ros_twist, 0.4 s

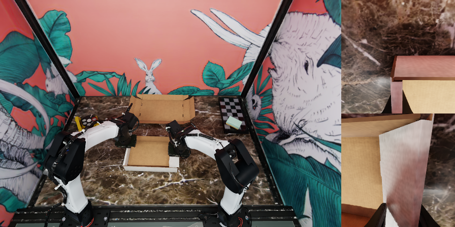R 283 -91 44, 15 15 -98, -2 -99 -16, 38. L 339 159 32, 17 2 -99, -5 -100 -2, 8. Camera -126 -58 870, 64 -1 -77, -1 -100 0

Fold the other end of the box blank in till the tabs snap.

right_twist: {linear: {x: 0.001, y: -0.002, z: -0.031}, angular: {x: -0.20, y: 0.02, z: 0.01}}
right_gripper: {position: 0.029}
left_twist: {linear: {x: 0.000, y: 0.000, z: 0.000}, angular: {x: 0.00, y: 0.00, z: 0.00}}
left_gripper: {position: 0.000}
